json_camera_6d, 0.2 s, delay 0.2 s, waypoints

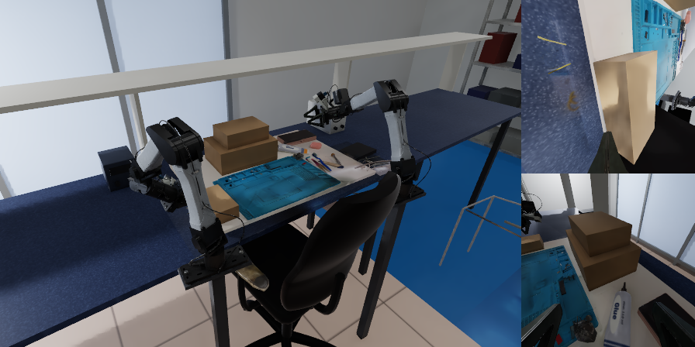R 229 -266 1535, -98 21 5, -6 -50 86, 91. L -256 105 1159, 58 35 74, 64 -75 -15, 0. Camera 745, 0 -86 -51
{"right": {"position": [0.229, -0.266, 1.535], "rotation": [-0.211, -0.837, -0.504, -0.062, -0.504, 0.862], "gripper": 0.091}, "left": {"position": [-0.256, 0.105, 1.159], "rotation": [-0.504, -0.562, 0.656, 0.644, -0.751, -0.148], "gripper": 0.000}}

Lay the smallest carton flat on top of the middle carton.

{"right": {"position": [0.229, -0.265, 1.536], "rotation": [-0.215, -0.840, -0.499, -0.054, -0.500, 0.864], "gripper": 0.092}, "left": {"position": [-0.243, 0.125, 1.161], "rotation": [-0.531, -0.477, 0.700, 0.610, -0.789, -0.076], "gripper": 0.000}}
